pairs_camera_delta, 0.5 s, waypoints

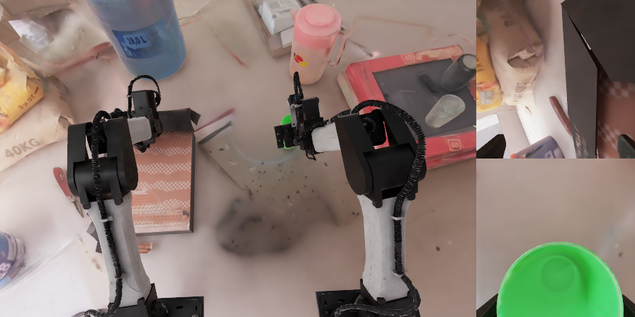R 177 -88 911, -7 -18 98, 98 -22 3, 93. L -368 -81 894, -74 2 67, 58 52 63, 93. Camera 911, -5 -41 -91

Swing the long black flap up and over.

R: position x=-2 y=-6 z=-94 rotation rx=+3.1 ry=-1.0 rz=-1.7 grip=-5 | L: position x=-13 y=+3 z=+17 rotation rx=+1.1 ry=+0.1 rz=+0.0 grip=+1
